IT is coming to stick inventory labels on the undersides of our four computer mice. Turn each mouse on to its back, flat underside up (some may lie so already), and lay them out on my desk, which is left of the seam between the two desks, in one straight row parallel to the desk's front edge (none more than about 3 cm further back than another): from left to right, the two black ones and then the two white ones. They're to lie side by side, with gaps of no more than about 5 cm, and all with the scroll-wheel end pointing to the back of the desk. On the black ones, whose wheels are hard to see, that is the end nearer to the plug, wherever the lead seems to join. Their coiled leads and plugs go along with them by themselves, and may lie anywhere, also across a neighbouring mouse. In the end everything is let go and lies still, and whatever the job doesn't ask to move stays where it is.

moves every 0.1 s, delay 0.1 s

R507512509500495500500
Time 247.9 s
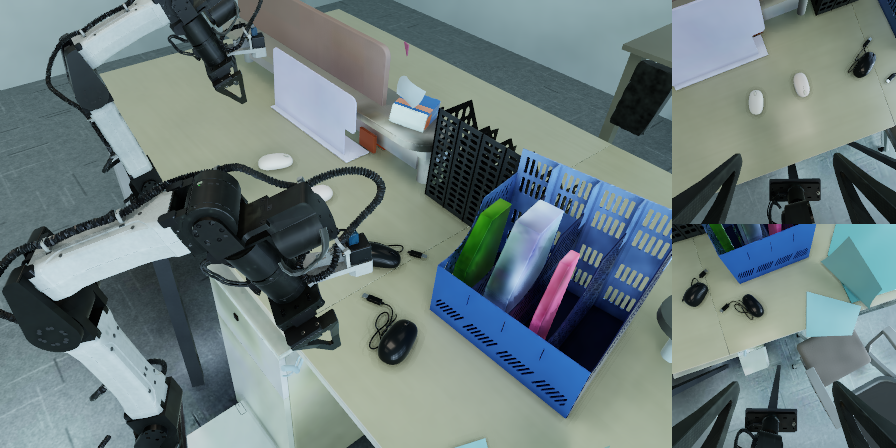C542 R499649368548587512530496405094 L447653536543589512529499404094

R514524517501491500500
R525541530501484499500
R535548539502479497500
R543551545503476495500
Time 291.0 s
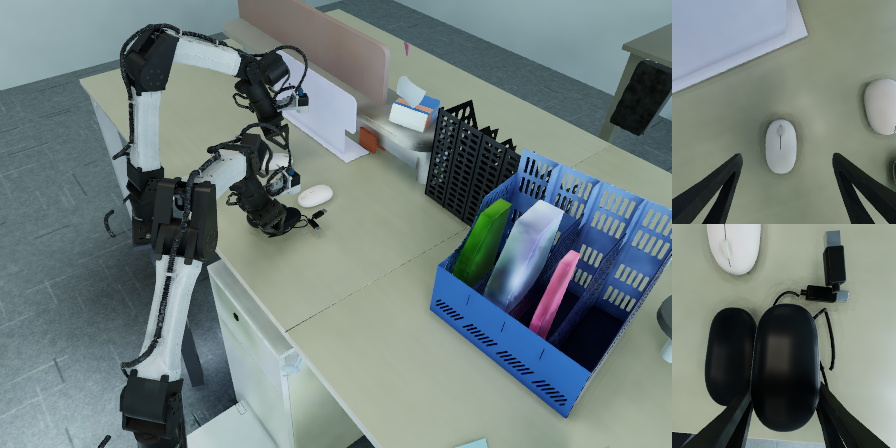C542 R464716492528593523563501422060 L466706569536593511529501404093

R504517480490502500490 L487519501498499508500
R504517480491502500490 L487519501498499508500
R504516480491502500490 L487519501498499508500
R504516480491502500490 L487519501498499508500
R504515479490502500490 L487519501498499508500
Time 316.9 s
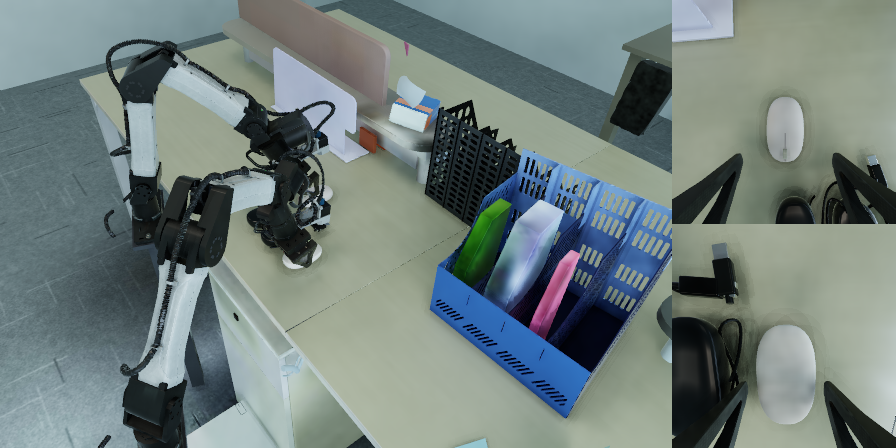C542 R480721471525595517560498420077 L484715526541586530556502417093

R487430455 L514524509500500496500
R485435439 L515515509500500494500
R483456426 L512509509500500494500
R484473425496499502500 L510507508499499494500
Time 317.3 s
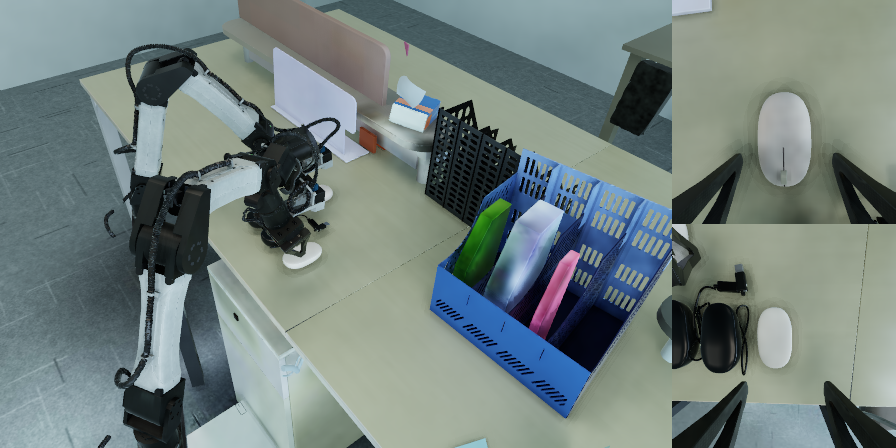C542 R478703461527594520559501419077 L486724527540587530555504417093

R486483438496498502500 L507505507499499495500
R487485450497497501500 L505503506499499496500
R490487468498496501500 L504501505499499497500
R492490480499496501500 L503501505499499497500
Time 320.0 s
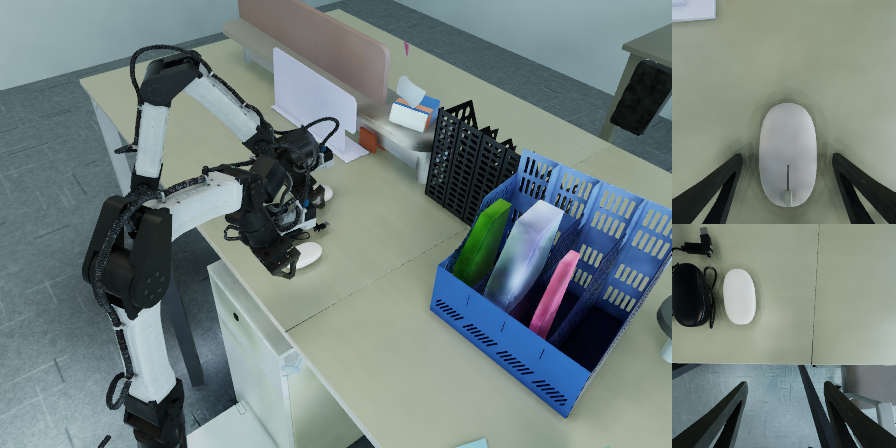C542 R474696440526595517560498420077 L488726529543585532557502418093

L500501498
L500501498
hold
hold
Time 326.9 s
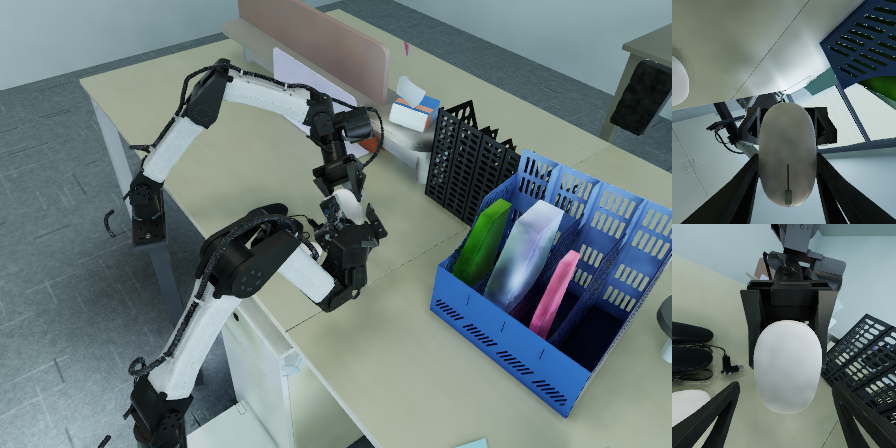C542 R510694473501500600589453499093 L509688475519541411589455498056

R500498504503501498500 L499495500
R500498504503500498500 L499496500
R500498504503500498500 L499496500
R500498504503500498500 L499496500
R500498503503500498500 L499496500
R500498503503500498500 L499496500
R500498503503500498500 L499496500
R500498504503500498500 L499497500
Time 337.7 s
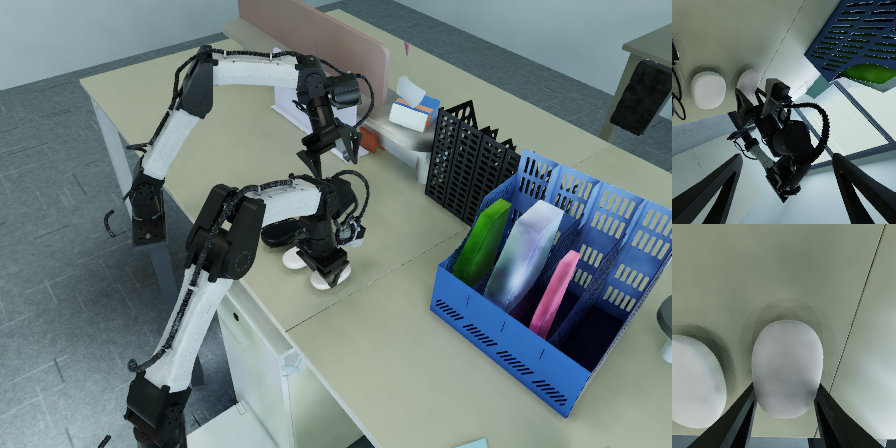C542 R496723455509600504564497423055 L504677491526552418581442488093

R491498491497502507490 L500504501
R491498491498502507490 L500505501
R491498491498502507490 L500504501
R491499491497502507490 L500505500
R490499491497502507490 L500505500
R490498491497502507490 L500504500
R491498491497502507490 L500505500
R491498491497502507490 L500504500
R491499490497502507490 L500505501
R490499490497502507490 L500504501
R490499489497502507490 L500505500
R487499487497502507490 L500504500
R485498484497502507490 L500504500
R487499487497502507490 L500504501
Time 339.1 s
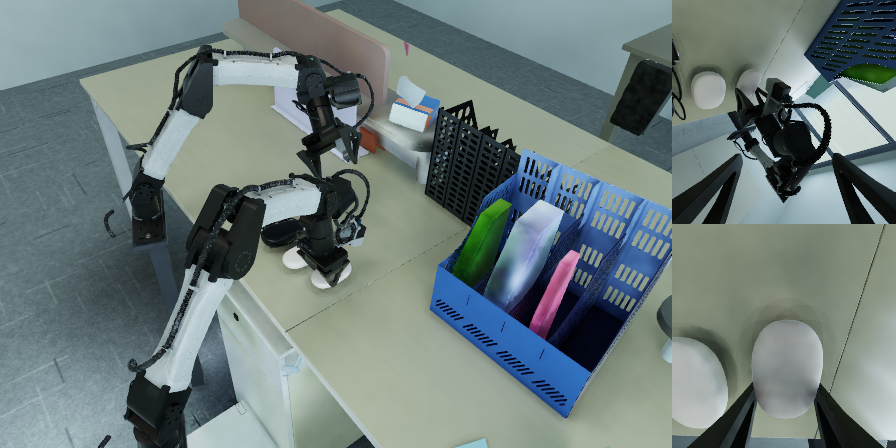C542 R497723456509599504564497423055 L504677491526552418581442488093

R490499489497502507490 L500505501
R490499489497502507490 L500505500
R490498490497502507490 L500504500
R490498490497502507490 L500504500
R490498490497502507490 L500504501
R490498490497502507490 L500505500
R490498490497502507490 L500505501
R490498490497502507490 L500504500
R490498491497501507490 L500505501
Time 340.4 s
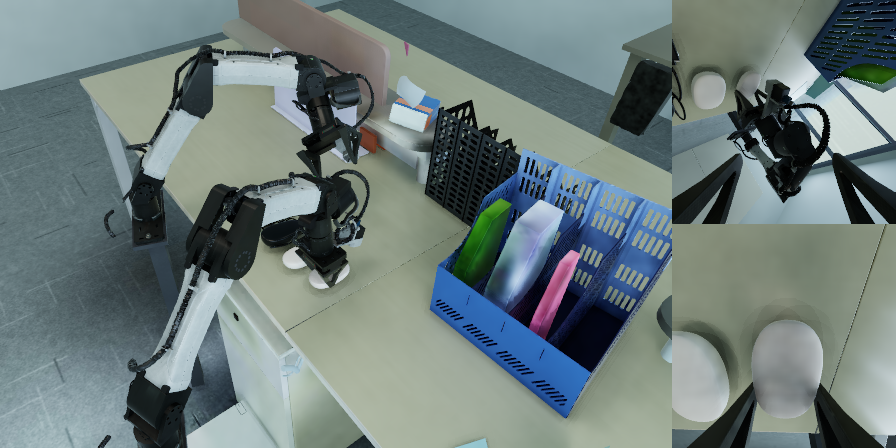C542 R495722455507600503563498422055 L504677491526552418581442488093

R493501493497500504490 L500504501
R493501493497500504490 L500504500
R494501493498500504490 L500504500
R494501494498500504490 L500504500
R494501494498500503490 L501504501
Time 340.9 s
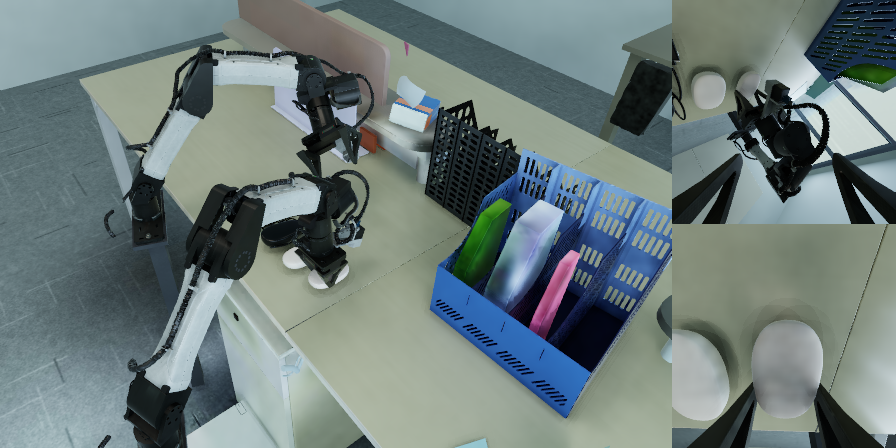C542 R495722455507600503563498422055 L504677491526552418581442488093

R495501494498500503490 L500505500
R495501494498500503490 L500504500
R495501494498500503490 L500504500
R495501494498500503490 L501504501
R495501494498500503490 L501504501
R495501494498500503490 L500505501
R496501495498500503490 L501504500
R497501496 L501504500
R499501497 L501504500
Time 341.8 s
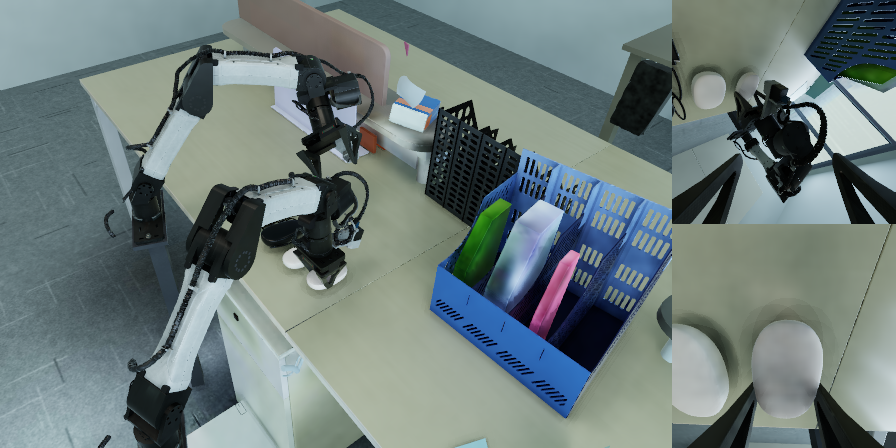C542 R494722454505600502563498423055 L504677491525552418581442488093

R500501498 L501504501
L501504501
L501504501
L501504500
R501500499500500500523 L501504500
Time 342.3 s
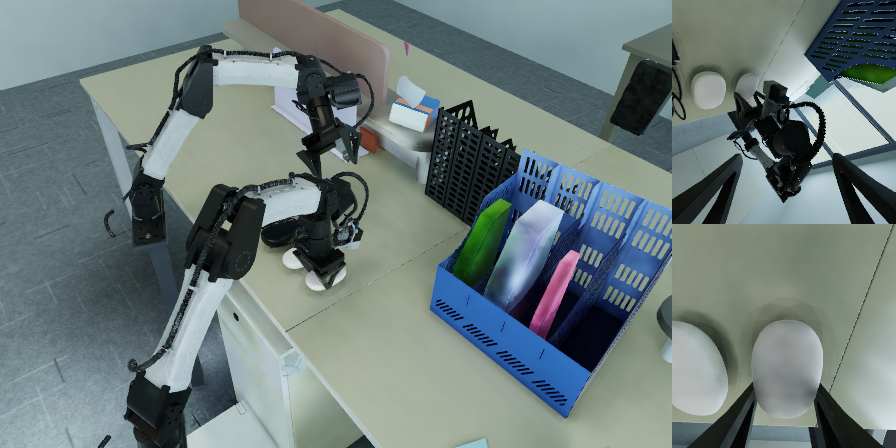C542 R494723454504600501563499423055 L504677491525552418581442488093

R501500499500500500523 L501504500
R501500499500500500520 L501504501
L501504501
L501504501
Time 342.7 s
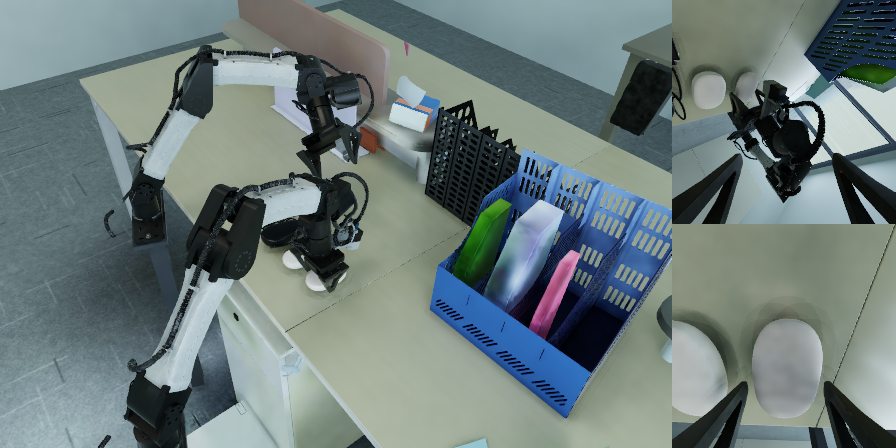C542 R494723454504600501563499423076 L504677491525552418581442488093

L501504500
R501481499 L501504500
R500464498 L501504500
R496439493 L501504501
R491424486 L501504501
R478422468 L501504500
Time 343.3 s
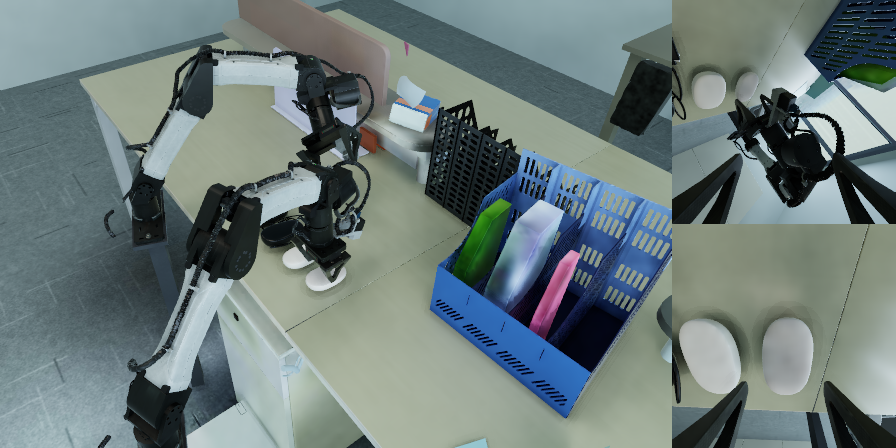C542 R494714455504600501563499422076 L504677491525552418581442488093

R468422454 L501504500
R465442449 L501504500
R467467453 L501504501
R479490470 L501504500
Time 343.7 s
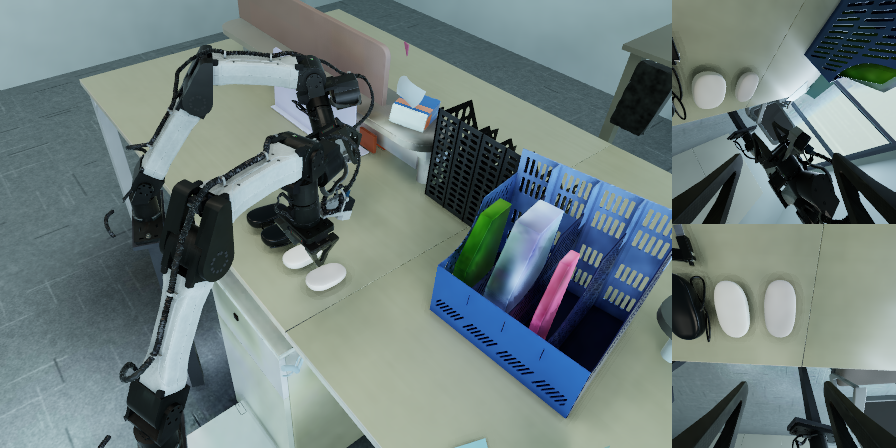C542 R487693444505600503563499422076 L504677491525552418581442488093

R489501484 L501504500
R496500494 L501504500
R497498496 L501504500
R497498496 L501504500
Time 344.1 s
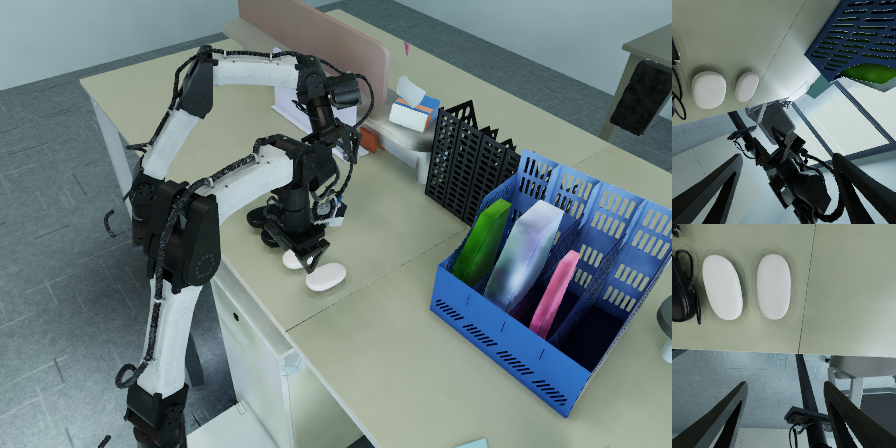C542 R484692439503600500563498422076 L504677491525552418581442488093

R498497496 L501504500
R498497496 L501504501
R498497497 L501504501
R498497497 L501504500
R498497497 L501504500
R498497497 L501504500
R498497497 L501504500
R499496498 L501504500
R500494500 L501504500
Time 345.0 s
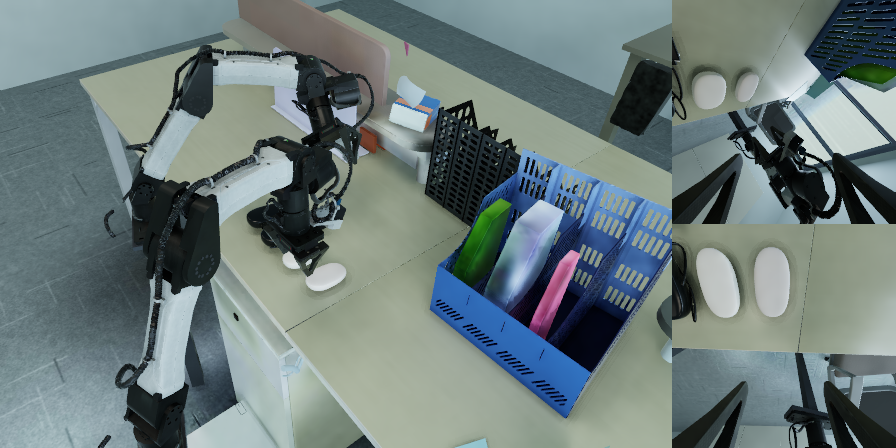C542 R483693438502600499563498422076 L504677491525552418581442488093

R501494501502500498500 L501504501
R501496501 L501504501
R501498501 L501504500
R501497501 L501504500
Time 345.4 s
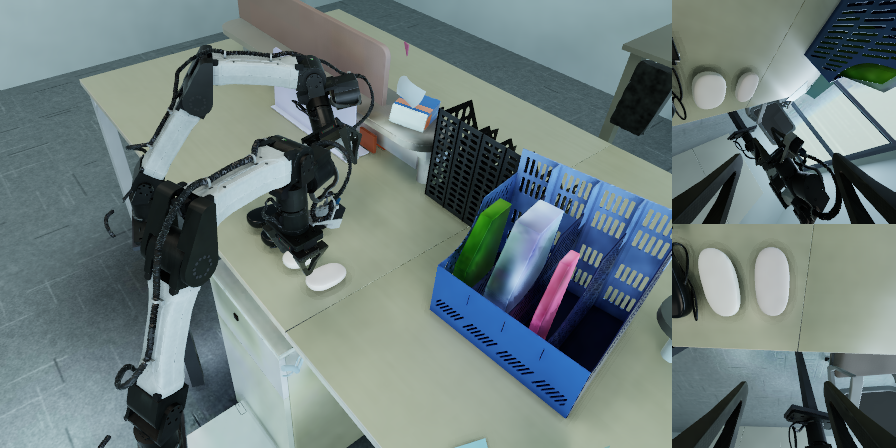C542 R483692438502600499563498422076 L504677491525552418581442488093

R501498501 L501504500
R501497502 L501504500
R501498501 L501504500
R501497502 L501504500
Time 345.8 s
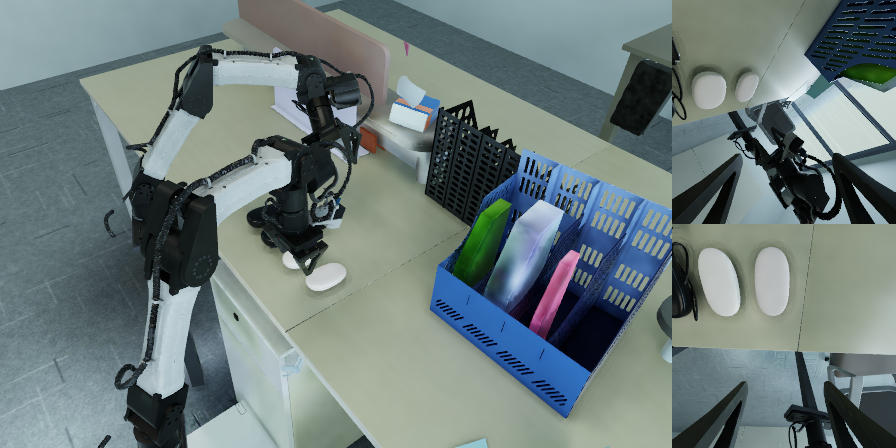C542 R483692438502600499563498422076 L504677491525552418581442488093

R501497501 L501504500
R501498501 L501504500
R501497501 L501504501
R501497502 L501504501
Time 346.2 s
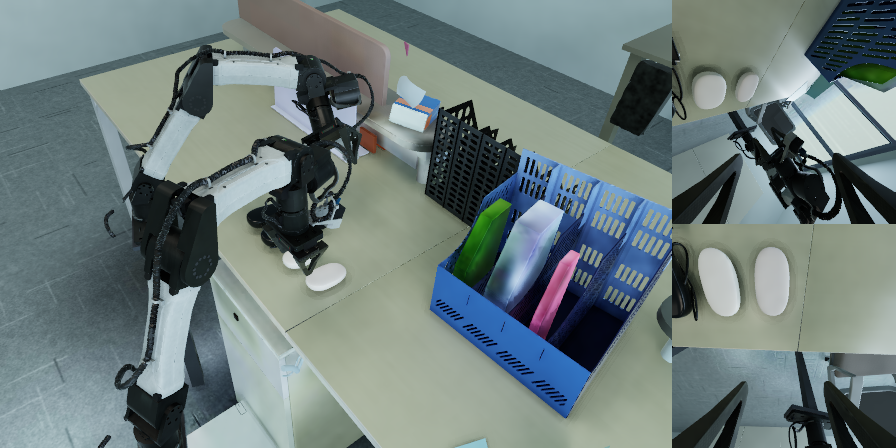C542 R483692438502600499563498422076 L504677491525552418581442488093

R501497502 L501504501
R501498502 L501503500
R501497502 L501504500
R501497501 L501503500
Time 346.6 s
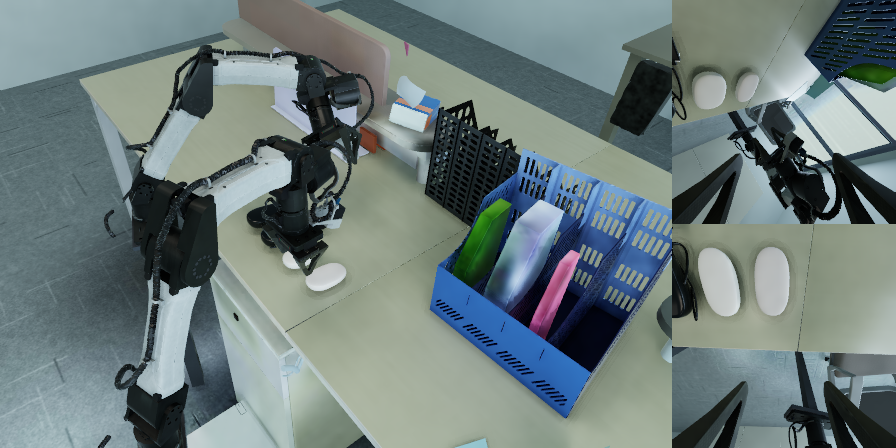C542 R483692438502600499563498422076 L504677491525552418581442488093

R501497502 L501503500
R501497502 L501503500
R501497502 L501503500
R501497502 L501503500
R502497501 L501503500
done
